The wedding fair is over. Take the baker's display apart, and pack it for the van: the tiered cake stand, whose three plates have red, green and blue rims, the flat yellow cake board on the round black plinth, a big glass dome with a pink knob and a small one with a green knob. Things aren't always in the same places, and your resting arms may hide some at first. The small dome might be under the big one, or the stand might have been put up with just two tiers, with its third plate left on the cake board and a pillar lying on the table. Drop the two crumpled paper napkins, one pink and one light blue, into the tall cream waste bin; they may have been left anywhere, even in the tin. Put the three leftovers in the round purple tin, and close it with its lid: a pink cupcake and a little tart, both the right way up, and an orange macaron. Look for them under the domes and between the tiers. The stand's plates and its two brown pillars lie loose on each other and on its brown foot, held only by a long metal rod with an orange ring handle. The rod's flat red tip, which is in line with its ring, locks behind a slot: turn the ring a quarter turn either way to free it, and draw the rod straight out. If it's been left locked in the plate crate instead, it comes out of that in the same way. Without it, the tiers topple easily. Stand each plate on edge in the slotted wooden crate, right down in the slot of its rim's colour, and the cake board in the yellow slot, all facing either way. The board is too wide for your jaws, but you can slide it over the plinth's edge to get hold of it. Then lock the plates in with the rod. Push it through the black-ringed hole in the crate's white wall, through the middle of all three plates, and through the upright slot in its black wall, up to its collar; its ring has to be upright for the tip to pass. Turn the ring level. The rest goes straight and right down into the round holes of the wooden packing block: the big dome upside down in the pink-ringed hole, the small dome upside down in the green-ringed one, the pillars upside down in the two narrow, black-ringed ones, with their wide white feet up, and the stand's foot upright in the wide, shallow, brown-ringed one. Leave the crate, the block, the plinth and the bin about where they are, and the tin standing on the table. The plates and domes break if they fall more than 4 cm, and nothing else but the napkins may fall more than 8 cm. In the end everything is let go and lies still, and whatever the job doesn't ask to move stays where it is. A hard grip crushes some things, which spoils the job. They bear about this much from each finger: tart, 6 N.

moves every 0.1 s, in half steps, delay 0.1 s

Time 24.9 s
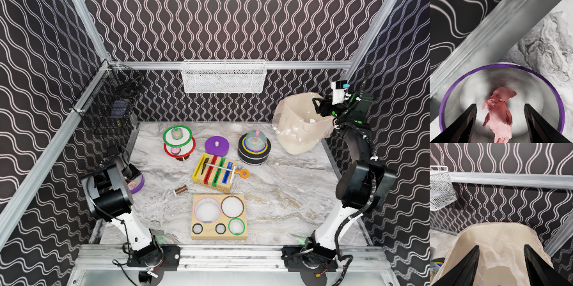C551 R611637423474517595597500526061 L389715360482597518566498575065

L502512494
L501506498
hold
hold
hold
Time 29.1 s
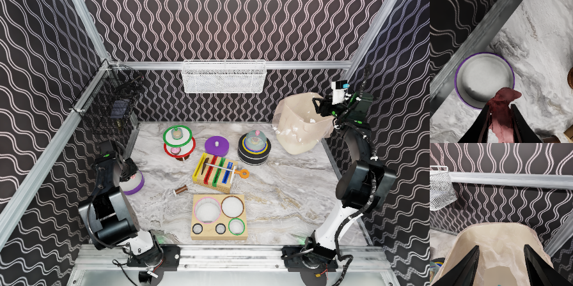C551 R611637423474517595597500526061 L401692359490591540580483558028

L589464495518542505500
L587468494516542505500
L590472494516540505500
L590474494515540507500
L592476490515540507500
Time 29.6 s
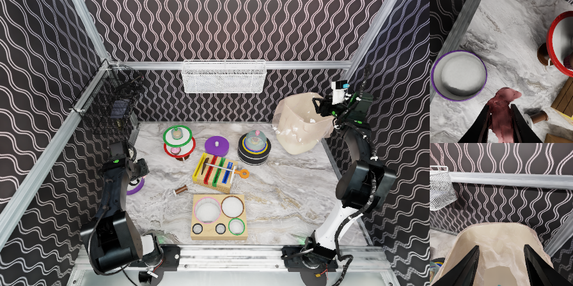C551 R611637423474517595597500526061 L417685357498587550592482534028

L592476490513538509500
L593480489513538509500
L593482489512536510500
L562490492509524508500
L558490492508520510500
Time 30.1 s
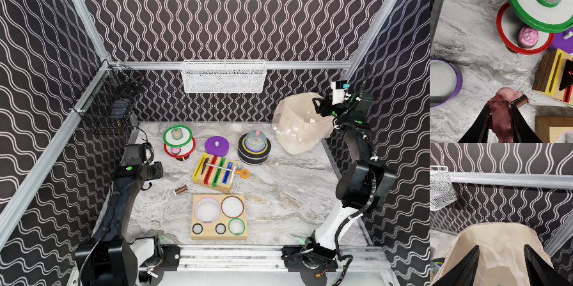C551 R611637423474517595597500526061 L437681355509583555598484507028

L563490491510520511500
L558492492508518510500
L560490491509518508500
L562492492508516510500
L554492494509512508500
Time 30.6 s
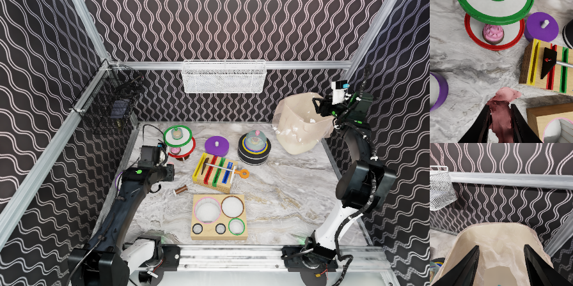C551 R611637423474517595597500526061 L449680353513582556599490491028

L561490494510512507500
L563486495510510507500
L556486498510508507500
L561486501511508505500
L566484505511506505500
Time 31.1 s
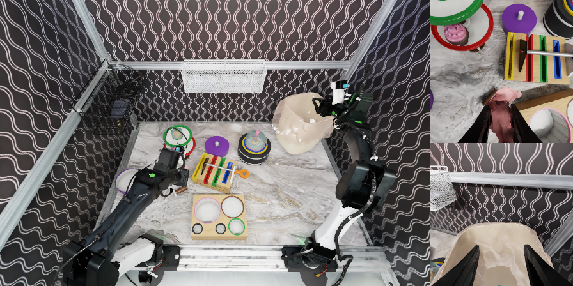C551 R611637423474517595597500526061 L462680349517582554597495478028

L557482508511504505500
L565478511511502502500
L569476511512500500500
L559478512512498500500
L565482506510498499500
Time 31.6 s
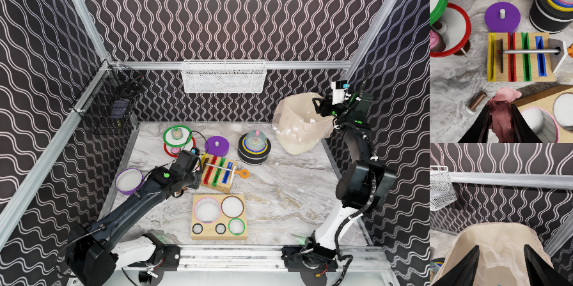C551 R611637423474517595597500526061 L476680347518583553595499469028

L569484507510496499500
L558482509510496499500
L563486505508496498500
L568488506507492497500
L555486507507492497500
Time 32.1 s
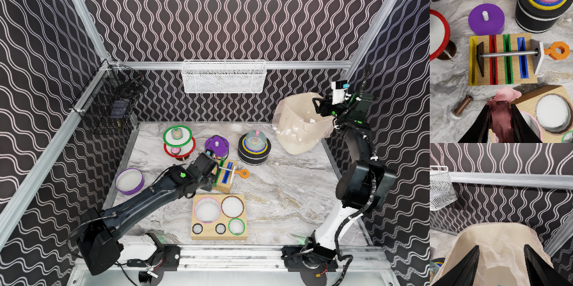C551 R611637423474517595597500526061 L488680346518583553594500467028

L562492504507494497500
L565494502505492496500
L553492506507492497500
L563496502504492498500
L564498501504490498500
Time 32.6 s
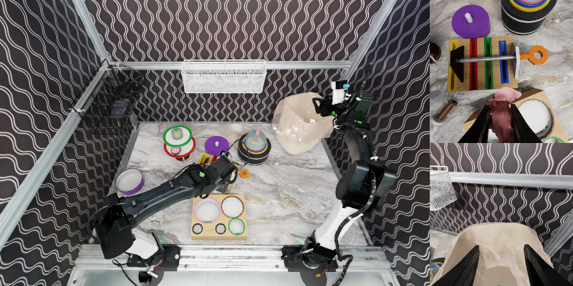C551 R611637423474517595597500526061 L500682345518584551594500466028

L580500502501492498500
L585508493500494500500
L577512495500492500500
L573514494499492502500
L569516497497492501500
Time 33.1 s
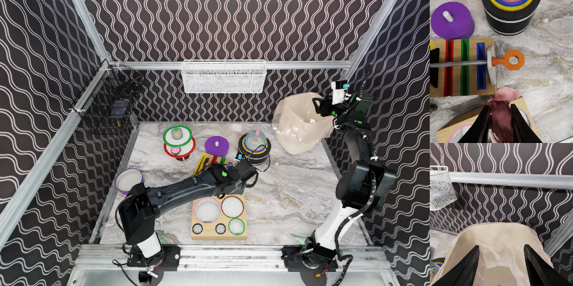C551 R611637423474517595597500526061 L517685343517586548594500467028

L566518497497492501500
L565524495496494502500
L568530491493494503500
L568534491491496503500
L564540489489496502500
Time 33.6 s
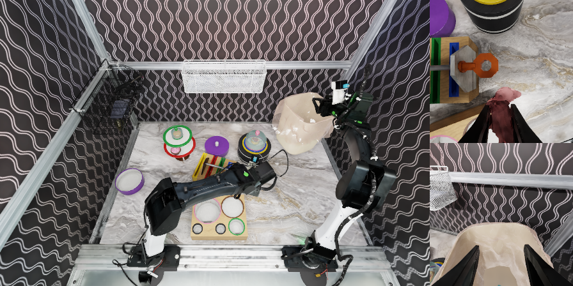C551 R611637423474517595597500526061 L532690343515589544595500468028

L556544486486496503500
L553546484485498505500
L549548484485498505500
L544552483482498505500
L535558482482498505500
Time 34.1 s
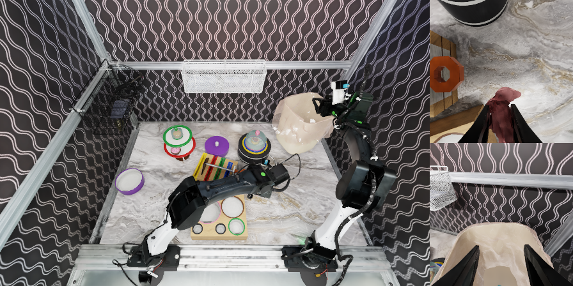C551 R611637423474517595597500526061 L542698343512592536595499469028

L532562483480500506500
L524564485480500506500
L520558487482500505500
L512548489485498505500
L507540490491498503500
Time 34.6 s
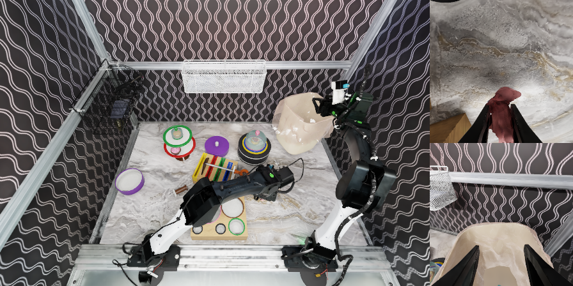C551 R611637423474517595597500526061 L547709341510596526595499469028

L503532492494498501500
L500530496
L500532496
L499536497
L499538497
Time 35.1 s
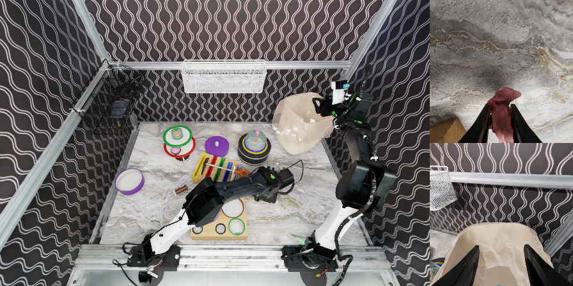C551 R611637423474517595597500526061 L548712340510597524595498468028

L499540497
L499538497
L499532497
L499526497
L498522496
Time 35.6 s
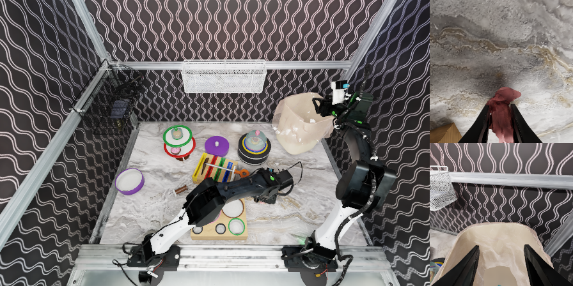C551 R611637423474517595597500526061 L548714340510597524595498468028

L497522498
L497522498
L498520496
L498514499
L499506497
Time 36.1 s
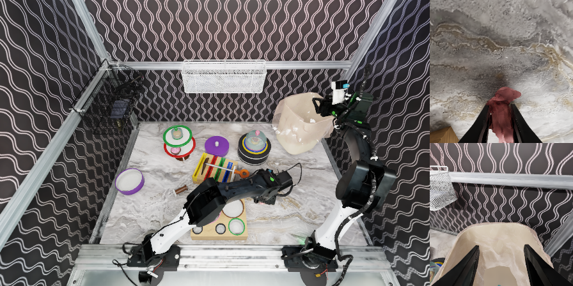C551 R611637423474517595597500526061 L548717340509597523595499470028

hold
hold
hold
hold
L500498500500500500520
L500498500500500500520
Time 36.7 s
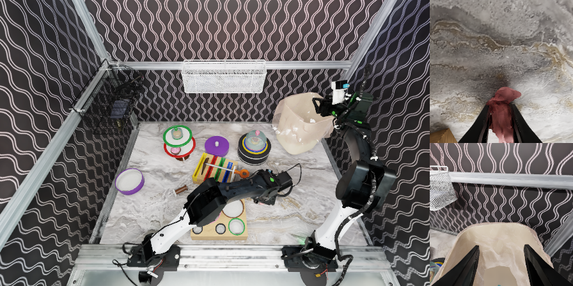C551 R611637423474517595597500526061 L548717340509597524595499470035

L499498502500500500512
hold
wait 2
L500486500
L498472499
R497490498 L498448499
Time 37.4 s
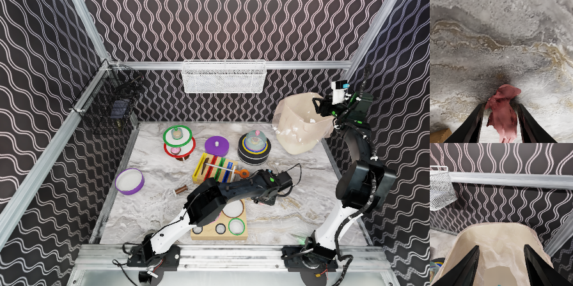C551 R611637423474517595597500526061 L547717340508597523595499470047

R496480495 L502426501
R490474486493502500500 L504408500
R484470478490504501500 L498406499
R477476466483506501500 L489422495
R466480457481506500500 L483434496
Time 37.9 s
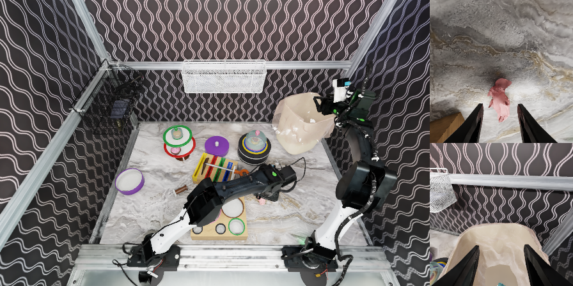C551 R611635422476522595597502524061 L549705341510597524595498470047

R454484446477506499500 L474440495
R449490439474508500500 L471436498
R447502428469510499500 L461430501
R446516422464514501500 L455418504
R446532418460514500500 L448414507503500495500
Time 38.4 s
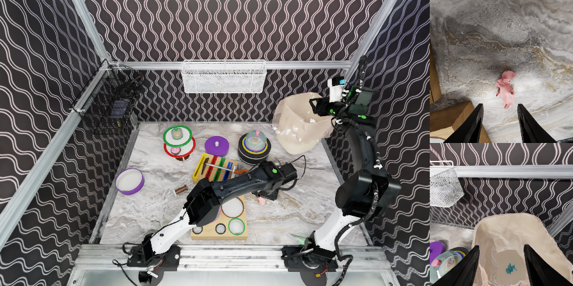C551 R602632411481535591598505519061 L545701340506597522595501470047

R448548419456516502500 L444422506503502495500
R462556430457516503500 L452440505
R463568431457516503500 L449452505
R461574427455516504500 L448454507
R459570426457516503500 L448452507503502492500
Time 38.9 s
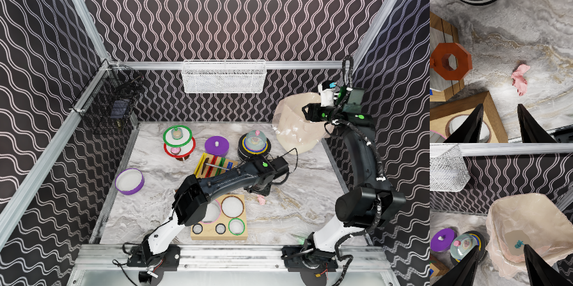C551 R592636399487554583599507511061 L534695340504598522596503471047

R457566422459516505500 L449448510504502491500
R459566419459518505500 L446450510505502489500
R459568419457518503500 L443454511505504489500
R459570419457518503500 L436460511504504491500
R459574419456518502500 L435462513505504489500
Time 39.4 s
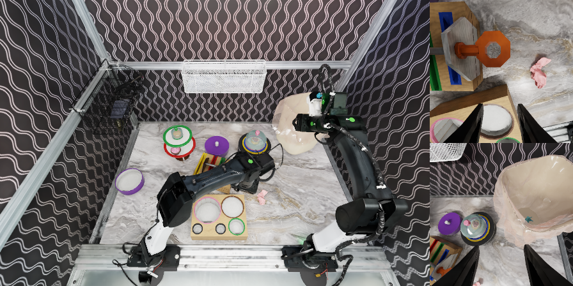C551 R581643387491570571599510504061 L521691341504598521596503471047

R462578416456520502500 L432464513505504489500
R477560435467516500500 L455466511507504490500
R478560434467516500505 L455470511507504490500
R475560432467516500505 L449476512505506492500
R464568422462516499500 L428480513504504493500
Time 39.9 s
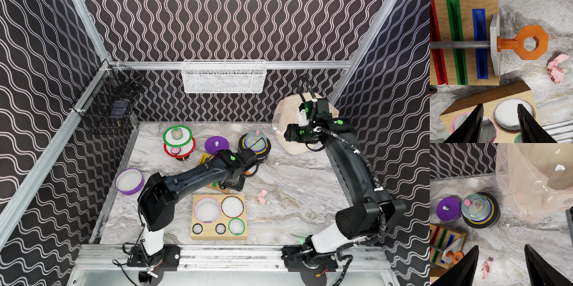C551 R573652376495582557599510495065 L508690342504598521596502471047

R474558433468514501500 L448474514505504492500
R478560434468516498500 L453474515507506490500
R479562429466516497500 L453480515507508490500
R468570420463516498500 L435486515504506493500
R480556435469514499500 L454482513504504493500
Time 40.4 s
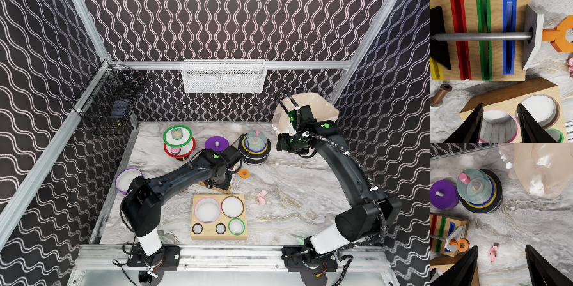C551 R565660367496590543599510488065 L495690345504598521596501472047

R483560434469514497500 L461482516507506493500
R481562433469516497500 L461486516507508493500
R473570428466514497500 L451490516507506493500
R472576425464514496500 L452488523507506493500
R474578426464514496500 L458488525507506493500
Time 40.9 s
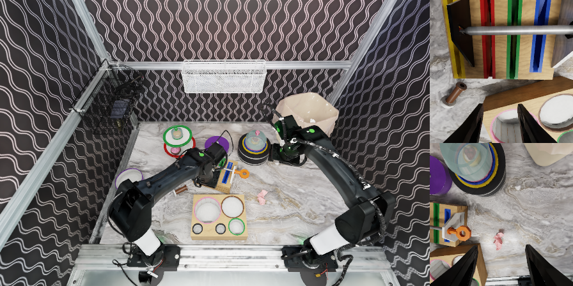C551 R558669358498595530598508481065 L484691347504598521596501473047

R480572432467514496500 L469488523507506493500
R480576432464514496500 L475490524507506493500
R477582433463514498500 L478492526507508493500
R483572441467510496500 L485488524507506493500
R482578443469508497500 L494486517507506493500
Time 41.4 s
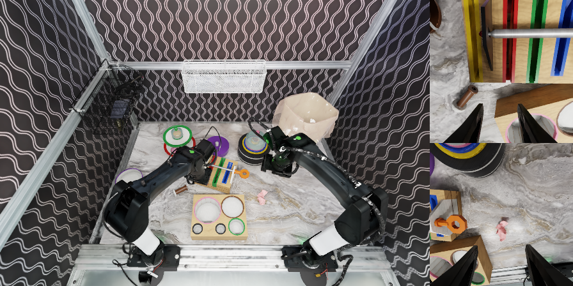C551 R552679349499599516597505475065 L477693351505598521596501472047

R481578448472508496500 L503486509507506493500
R485568453474508495500 L506486506506506494500
R487568458476506496500 L504486505506504494500
R489564465479506496500 L502484504506502494500
R492566461479506496500 L501486506506502494500
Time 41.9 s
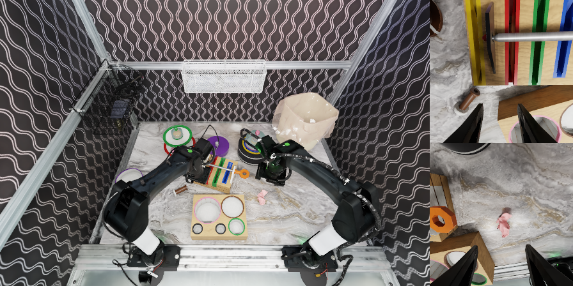C551 R549687344499600509596504471065 L477693352507597521595500470047

R497554465482504495500 L501488503505500496500
R499550468483504496500 L501494503
R502546471484502495500
R503546469484502495500
R503548469483502494500
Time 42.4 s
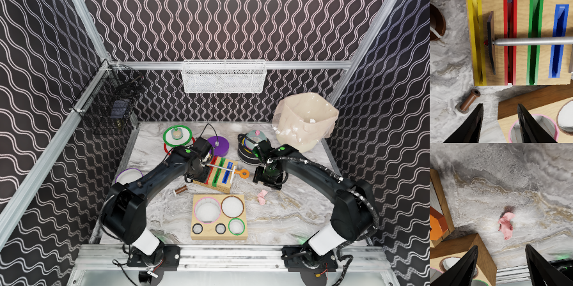C551 R547692343498600507595504470065 L478691352509597523595499470047

R504546467483502494500
R504546467483500494500
R506546466483500494500
R506540468485500493500
R508534469485500493500
